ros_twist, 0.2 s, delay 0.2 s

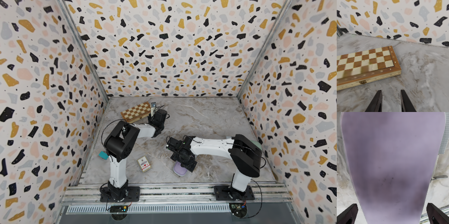R 149 -38 39, -1 0 -100, -56 -83 0, 94. L 477 151 117, 89 28 -37, 30 -96 0, 25. Camera -145 62 870, 64 -2 -77, -1 -100 1

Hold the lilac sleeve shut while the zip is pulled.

right_twist: {linear: {x: 0.005, y: 0.000, z: 0.001}, angular: {x: 0.00, y: -0.02, z: 0.01}}
right_gripper: {position: 0.090}
left_twist: {linear: {x: 0.000, y: 0.000, z: 0.000}, angular: {x: 0.00, y: 0.00, z: 0.00}}
left_gripper: {position: 0.025}
